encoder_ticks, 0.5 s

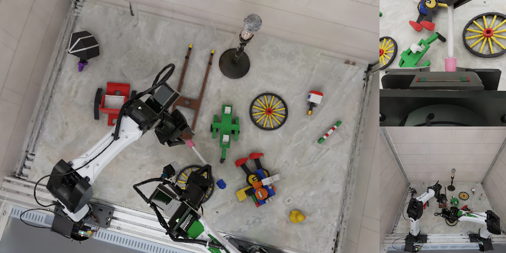R joints 67 96 68 -57 55 -15, 246 -71 158, 78 -26 -57, -58 4 -81, 9. L joints -26 114 93 -55 40 -84, 330 18 144, -14 -65 -74, -80 51 -30, 39. Camera 236 -15 1139, 13 3 -99, 24 -97 0
2816,3144,2824,1399,2675,1883,9,1749,3339,3103,1418,2501,1095,39

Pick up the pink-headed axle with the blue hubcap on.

2816,3144,2824,1398,2677,1883,0,1746,3329,3076,1421,2499,1091,39
